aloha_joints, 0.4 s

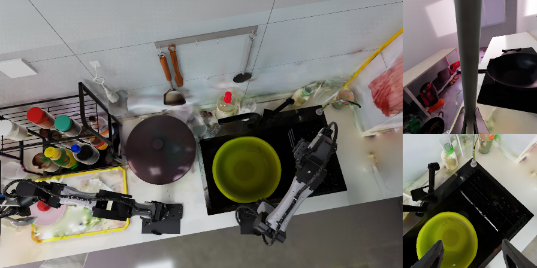R joints -34 73 96 -78 -2 0, 238 -381 320, 49 -29 -82, -53 -85 -2, 71. L joints 80 106 83 18 -42 10, -14 781 314, -52 85 -6, 84 49 -23, 11. Camera -4 11 1423, 26 2 -97, 0 -100 -2
[1.388, 1.844, 1.443, 0.318, -0.725, 0.176, 0.12, -0.586, 1.267, 1.668, -1.363, -0.030, -0.006, 0.77]

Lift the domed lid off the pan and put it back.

[1.388, 1.844, 1.442, 0.318, -0.725, 0.176, 0.00, -0.611, 1.236, 1.646, -1.294, -0.005, 0.007, 0.77]
